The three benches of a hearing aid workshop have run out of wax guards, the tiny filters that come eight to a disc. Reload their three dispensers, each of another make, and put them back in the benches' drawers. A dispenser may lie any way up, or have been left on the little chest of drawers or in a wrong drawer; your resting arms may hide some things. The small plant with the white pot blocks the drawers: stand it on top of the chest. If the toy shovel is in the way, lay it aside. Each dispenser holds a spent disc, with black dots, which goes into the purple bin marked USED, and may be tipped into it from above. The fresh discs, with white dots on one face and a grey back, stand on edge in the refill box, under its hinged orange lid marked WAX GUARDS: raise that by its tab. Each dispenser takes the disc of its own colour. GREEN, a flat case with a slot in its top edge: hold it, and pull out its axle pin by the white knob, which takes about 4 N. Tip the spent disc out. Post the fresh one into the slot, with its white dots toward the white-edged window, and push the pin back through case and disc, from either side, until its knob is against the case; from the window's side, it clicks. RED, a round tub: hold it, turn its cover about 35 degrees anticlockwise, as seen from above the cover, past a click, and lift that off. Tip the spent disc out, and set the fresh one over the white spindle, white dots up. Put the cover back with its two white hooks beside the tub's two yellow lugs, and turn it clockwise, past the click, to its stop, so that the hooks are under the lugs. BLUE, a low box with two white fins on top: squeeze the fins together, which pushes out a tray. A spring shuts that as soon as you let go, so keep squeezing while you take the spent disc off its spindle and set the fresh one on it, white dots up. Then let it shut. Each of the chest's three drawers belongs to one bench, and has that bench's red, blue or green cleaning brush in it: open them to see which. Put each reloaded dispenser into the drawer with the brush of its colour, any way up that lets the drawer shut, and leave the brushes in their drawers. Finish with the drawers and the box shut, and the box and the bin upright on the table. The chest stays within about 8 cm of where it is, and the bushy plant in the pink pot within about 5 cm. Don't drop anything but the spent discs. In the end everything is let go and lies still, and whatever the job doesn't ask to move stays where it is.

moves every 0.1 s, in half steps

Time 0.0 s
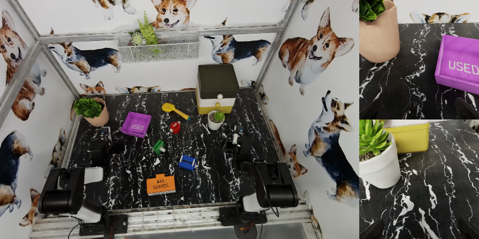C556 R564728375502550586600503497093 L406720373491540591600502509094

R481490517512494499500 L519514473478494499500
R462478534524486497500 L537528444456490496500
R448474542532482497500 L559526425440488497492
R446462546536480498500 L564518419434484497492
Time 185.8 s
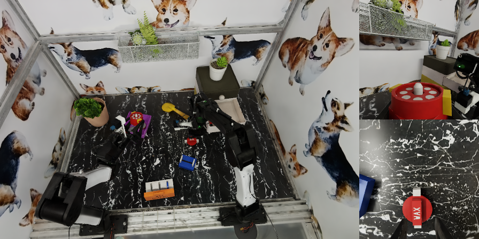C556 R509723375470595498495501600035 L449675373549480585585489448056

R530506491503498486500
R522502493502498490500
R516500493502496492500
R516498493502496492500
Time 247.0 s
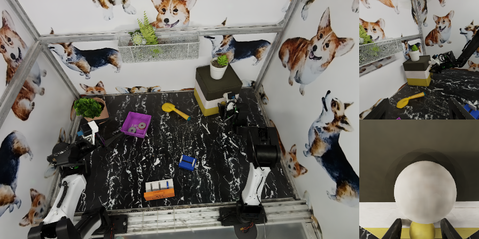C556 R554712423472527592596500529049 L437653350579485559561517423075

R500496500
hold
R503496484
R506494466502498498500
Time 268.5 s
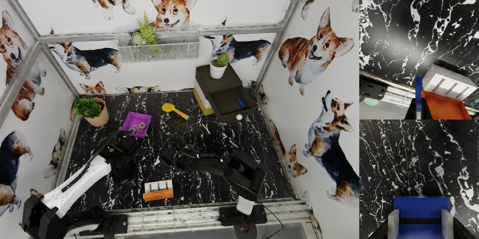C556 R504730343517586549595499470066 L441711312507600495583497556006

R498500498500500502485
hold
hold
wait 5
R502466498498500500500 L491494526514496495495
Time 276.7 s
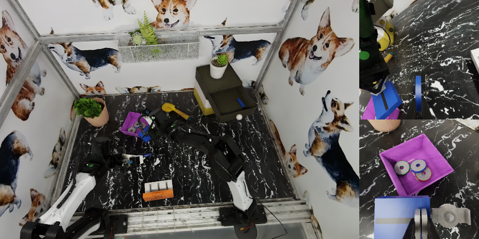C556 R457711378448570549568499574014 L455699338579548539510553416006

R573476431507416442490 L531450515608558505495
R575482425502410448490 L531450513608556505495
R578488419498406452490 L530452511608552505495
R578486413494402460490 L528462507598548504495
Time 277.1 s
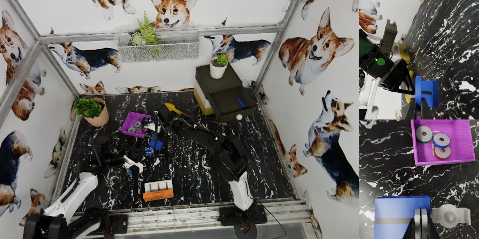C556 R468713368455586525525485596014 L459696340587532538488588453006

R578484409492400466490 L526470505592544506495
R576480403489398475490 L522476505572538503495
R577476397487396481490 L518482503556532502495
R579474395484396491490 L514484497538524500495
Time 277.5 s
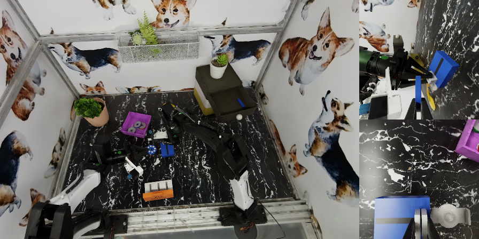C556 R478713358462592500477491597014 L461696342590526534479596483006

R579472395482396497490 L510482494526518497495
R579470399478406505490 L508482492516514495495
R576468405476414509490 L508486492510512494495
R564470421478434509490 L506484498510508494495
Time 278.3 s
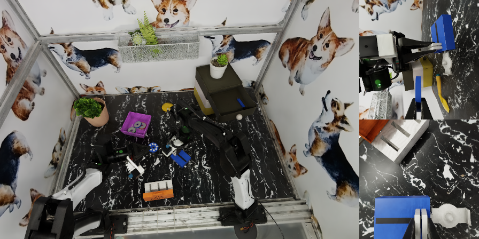C556 R491712345469590469426498568014 L463693343592521533479598496006

R519480471488494499490 L547520518
R517480473490496500490 L547520520
R517482475490498500490 L545520522500496498495
R515484477490500500490 L541520518498498498495
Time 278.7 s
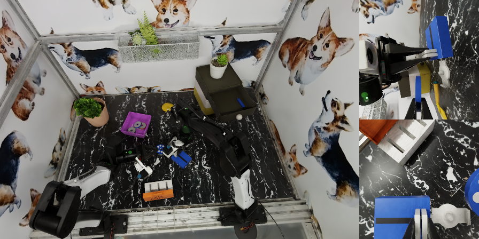C556 R492711343470589466425500566014 L472700344593522530479598494006

R513484483494500500490 L537520514498500498495
R509488486 L523508513
R506492492 L511494513
R504498496 L505486512
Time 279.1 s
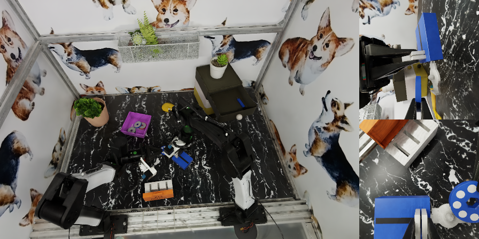C556 R493708341469588464425500566014 L476703344593523529478597493006

R502506498 L504486510
R502508500 L504488508
R500506502 L504490508
R498504502 L504490506
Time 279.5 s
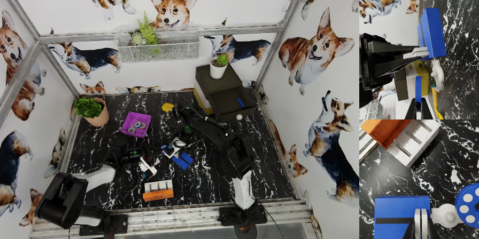C556 R494709340470588463424501566014 L476703345593522530479598494006

R498502504 L504492506
R498502504 L502494504
R498502504 L502494504
R498502504 L502496502
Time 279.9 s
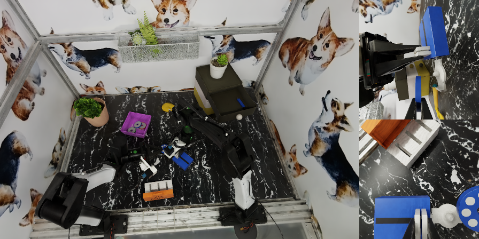C556 R494709340470588463424501566014 L476702345593521531480598494006

R498502504
hold
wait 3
L506500506504498500495
L512500511508496498495
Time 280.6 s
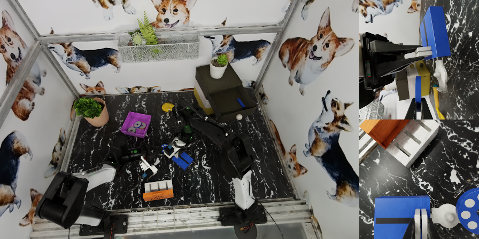C556 R494709341469588464424501566014 L476702345593521531480598494006

L518506511508496496495
L520508511508496496495
L520512509506498496495
L518512505506498498495
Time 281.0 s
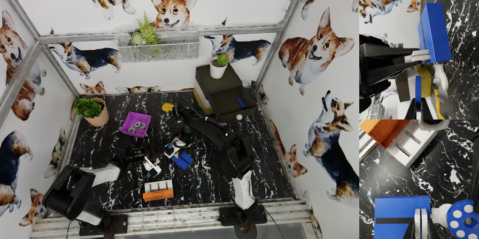C556 R494709341469588464424501566014 L480704347593520532480598497006

L518516503
L518520499502500500495
L510516498
L502508500
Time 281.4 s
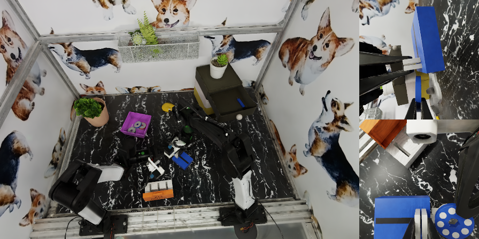C556 R493709341469588464424500566014 L483708347593520531480598497006

hold
hold
hold
hold
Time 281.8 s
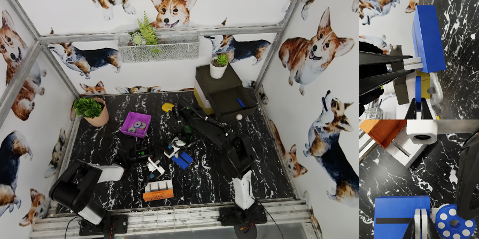C556 R493709341469588464424500566014 L483707347593519531480598498006

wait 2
L498502498
L498502496
L498504496
L498502496
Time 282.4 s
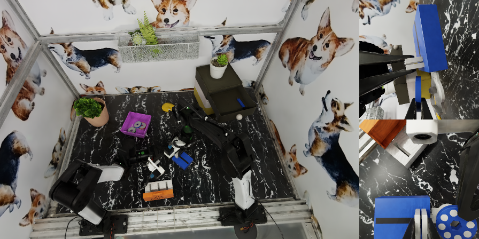C556 R493709341469588464424501566014 L483707347593519531481598498006

L498502496
hold
hold
hold
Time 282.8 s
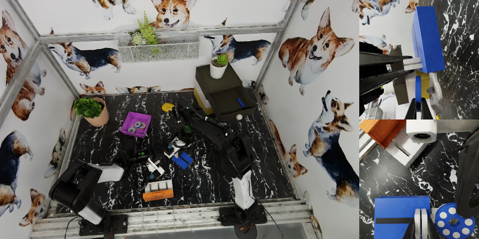C556 R493709341469588464424501566014 L483708347593519531480598498006

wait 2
L500500502
L500502506
L500502504
L500502504
L500502504
L500502504
L500502504
L500502504
L500504504
L500504504
L502502502
hold
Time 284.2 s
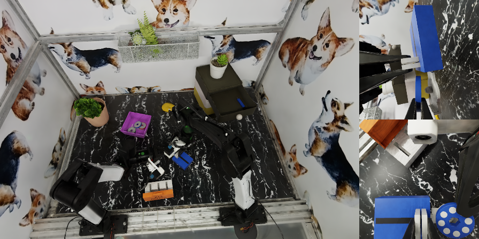C556 R493709341469588464424501566014 L483708347593520532480598497006

hold
L502496502
hold
L502504502498500500495
L502510502
L502518502494500502495
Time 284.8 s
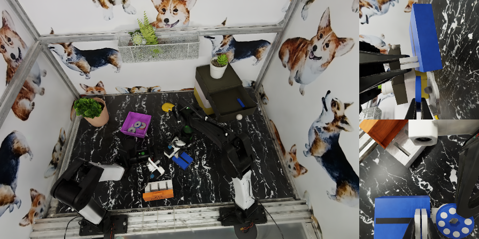C556 R493709341469588464424501566014 L483709347593520531480598497006

L502518500494500502495
L502510500
L502504500
hold
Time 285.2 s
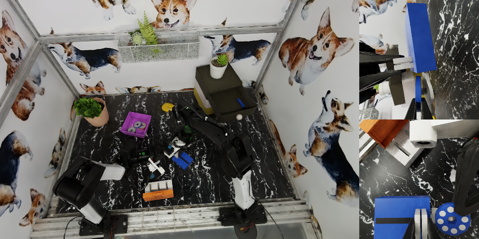C556 R493709341469588464424501566014 L483711348593521531479598495006

hold
L500500498
L500498498
L500498498500500500514
L500498498500500500507
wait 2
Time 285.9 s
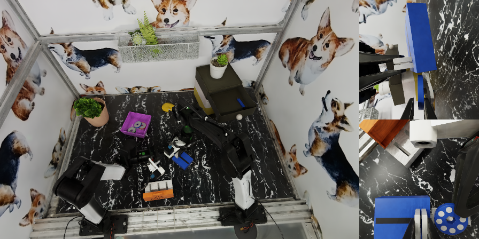C556 R493709341469588464424501566014 L483711348593521531479598495013

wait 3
L500500496498502500500
L502502494498504502500
L494500490
L485498487
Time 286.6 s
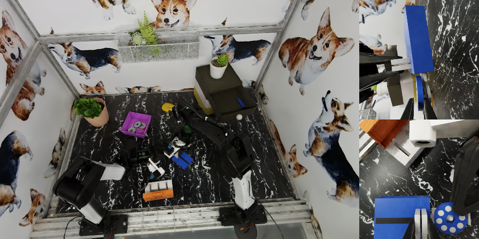C556 R493709341469588464424501566014 L483711347593522530479598494013

L475492485
L467492481
L459496480
L455496482500500500500
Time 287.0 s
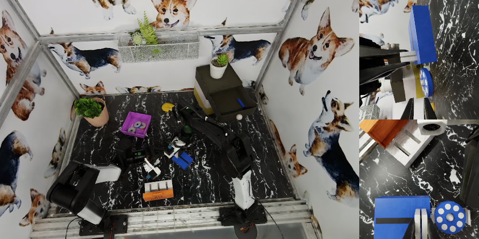C556 R493709341469588464424501566014 L479709346593521531480598495013

L467498484
L483504483
L495508484
L497510488
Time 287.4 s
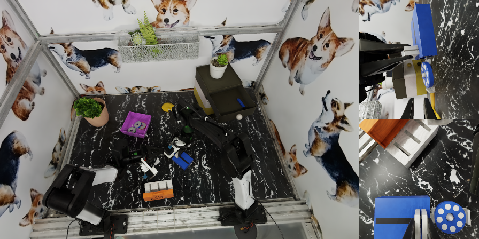C556 R493709341469588464424501566014 L476707346593520532481598495013

L497510488
L495510488
L496508490
L496502496
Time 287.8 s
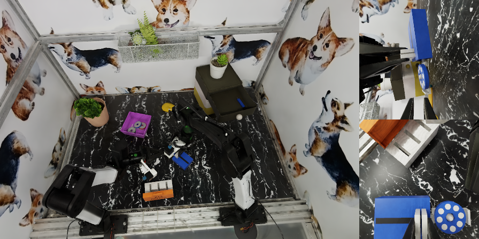C556 R493709341469588464424501566014 L475709345593521531480598494013

hold
hold
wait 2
R493508520500508502490
R486516541500516502490
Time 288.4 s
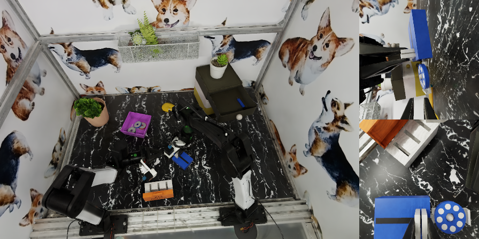C556 R493709341469588464425501566014 L475709345593521531480598495013

R481534575500526504490
R479546601498534504490
R477552613500534506490
R473550615502532508490
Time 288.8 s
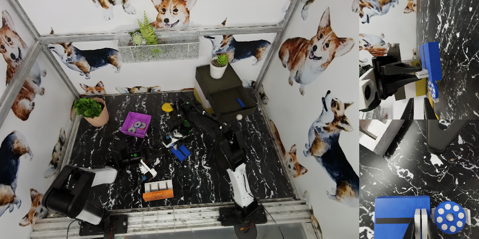C556 R492716355465588469435501576014 L475709345593521531480598495013

R474548587504524508490
R477546563504516508490
R485546529500508506490
R489548514498504506490
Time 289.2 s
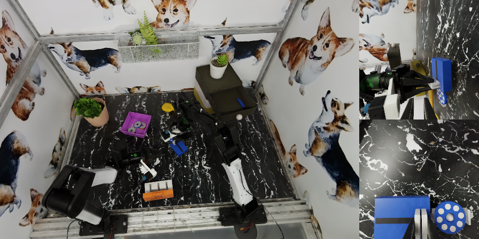C556 R489725366462589473442500582014 L475709345593521531480598495013

R494542502498504506490
R500540494494504504490
R498528494494502504490
R494512500498502506490
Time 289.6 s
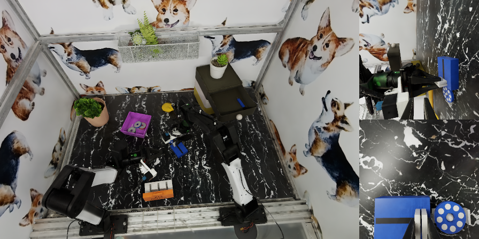C556 R490730366462588473443500582014 L475709345593521531480598495013

R496510498
R496510496
R498510496
R496510496
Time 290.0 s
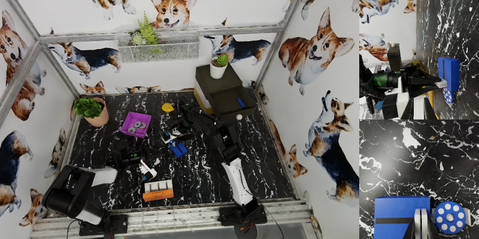C556 R489730366460588473443500582014 L475709345593521531480598495013

R498510496
R500510498
R502508500
R502508500
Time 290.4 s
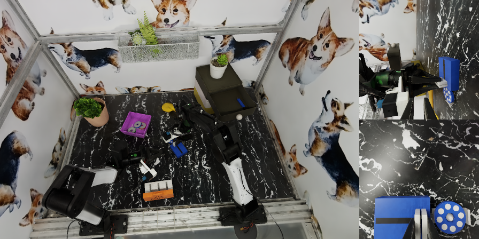C556 R489730366458586472444500583014 L475709345593521531480598495013

R502508500
R502508500
R502508498
R502508498
R502508498
R502508500
R502508500
R502508500
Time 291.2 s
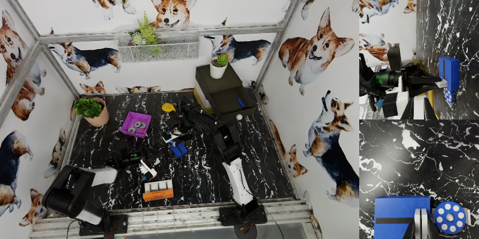C556 R489730366458586472444500583014 L475709345593521531480598495013

R502508500500498496540
R500508500500500496540
R500506500500500496540
R500498498500500498522
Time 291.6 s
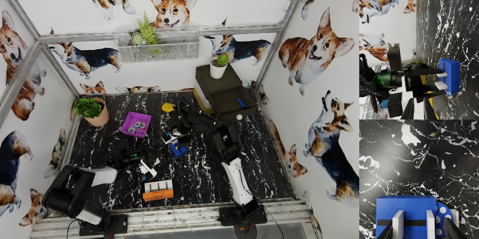C556 R490732366460588473444500583062 L475709345593521531480598495013

R500492500500500500517
R500492500500500502506
R500492500
R500492500
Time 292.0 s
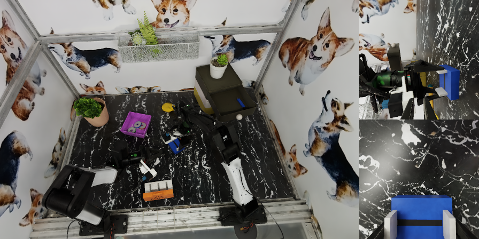C556 R490732366461588473444501583073 L475709345593521531480598495013

R498492500
R498492500500500502483
R498492500500500502483
R500492500500500502490
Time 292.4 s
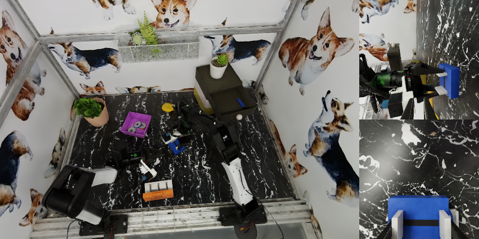C556 R490732366461588473444501583058 L475709345593521531480598495013

R500492500
R498492500
R498492500
R498492502
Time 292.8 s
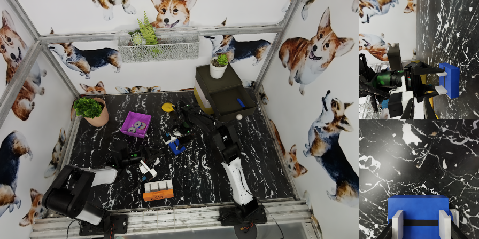C556 R490732365461588472444501583058 L475708345593521531480598494013

R498492502
R496494502
R496496502
R498496502
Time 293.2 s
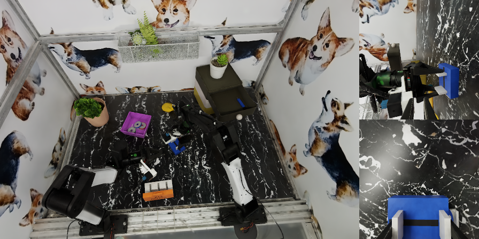C556 R490732366461588472444501583058 L475708345593521531480598494013

R498496502
hold
hold
hold
R498454500502504502500
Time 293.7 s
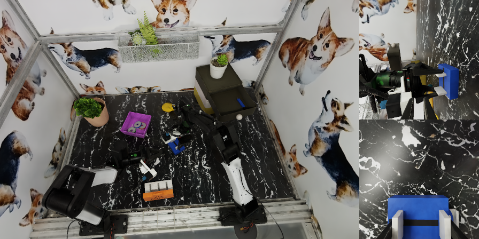C556 R489731366460587472444501583058 L475708345593521531480598494013

R498408502506508504500
R504378502514524507500
R510362500520536511500
R535388480512556505500
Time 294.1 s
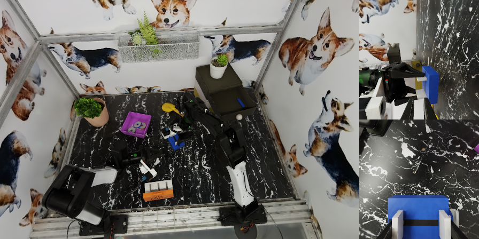C556 R490715365454587482452494588058 L475708345593521531480598494013

R551430468504570496500
R565454487498584490500
R567452521501594488500
R570418553512602491500
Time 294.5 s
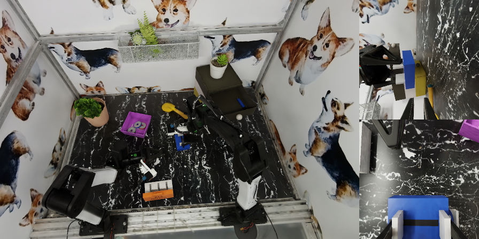C556 R497705358453588493481497598058 L475708345593521531480598494013

R575390561520606493500
R579380564522608495500
R581376570524608497500
R584386582524608497500
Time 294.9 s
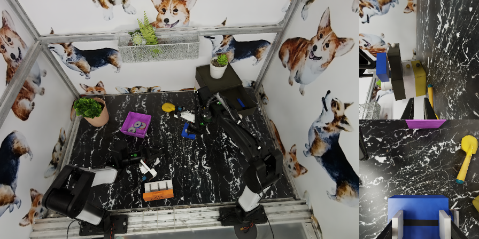C556 R507688365459588522528489595058 L475708345593521531480598494013

R588398588522608497500
R594400590524606501500
R598398592526602505500
R602410597524596509500
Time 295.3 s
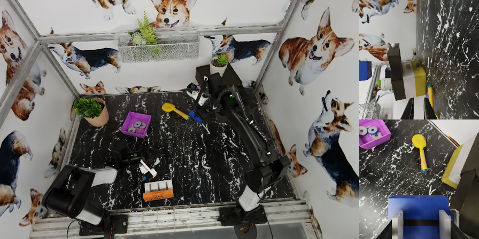C556 R519667378475582551572482566058 L475708345593521531480598494013

R604422599522590511500
R602440597517574515500
R596448592515560517500
R598478584507540514500
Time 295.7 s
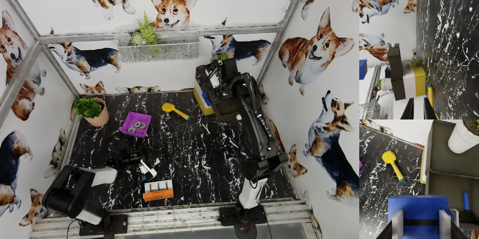C556 R534656390487577563592486537058 L475708345593521531480598494013

R599506580501524512500
R605536581496512510500
R608552585496504510500
R585554576
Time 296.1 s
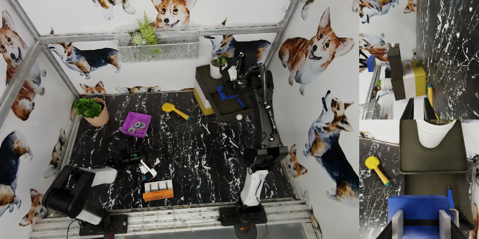C556 R552661400488580559596494527058 L475708345593521531480598494013

R561552561504498502500
R526548537504496498500
R505546522504494498500
R503520518508496496500
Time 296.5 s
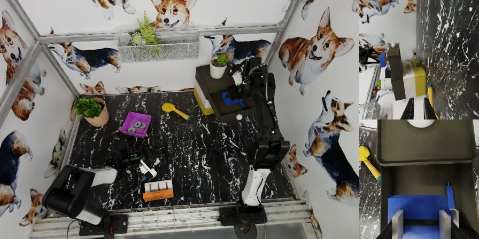C556 R558675402486585550596500528058 L475708345593521531480598494013

R505488520516498495500
R505460524524500495500
R505460524524500495500
R507464520520500495500
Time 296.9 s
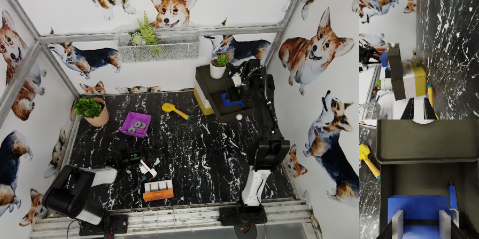C556 R557675402485584551596500529058 L475708345593521531480598494013

R507470520518502495500
R507476518516502495500
R507484514512502495500
R508490510508502496500
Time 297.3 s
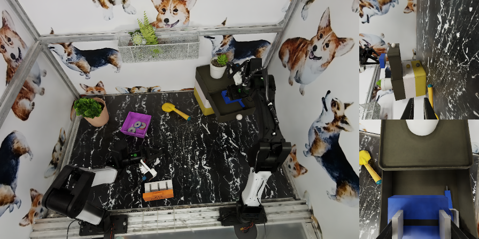C556 R558672404485581557596497529058 L475708345593521531480598494013

R508496508
R504502504
R502504500
R500504500
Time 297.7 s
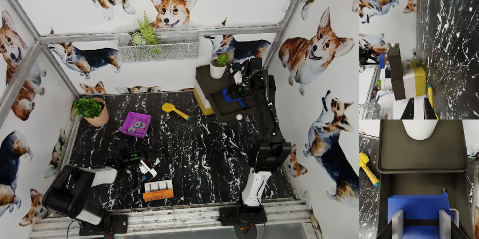C556 R558671405487580558596495529058 L475708345593521531480598494013

hold
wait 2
R500514502488500499500
R498524506478500499500
R499530514484500499500
